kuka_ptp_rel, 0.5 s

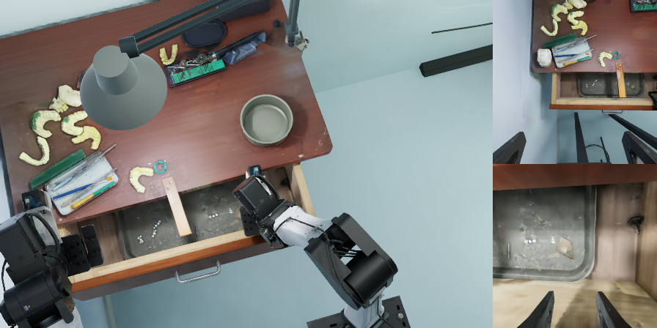R joints 26 104 43 -10 4 28, 305 -91 -40, 32 8 -94, -3 -100 -9, 43. L joints 14 76 97 -83 7 12, 273 274 308, 49 -1 -87, 0 -100 1, 95. Camera 9 19 1354, 29 -8 -95, -27 -96 0

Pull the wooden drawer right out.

R: GRIP(42.7)
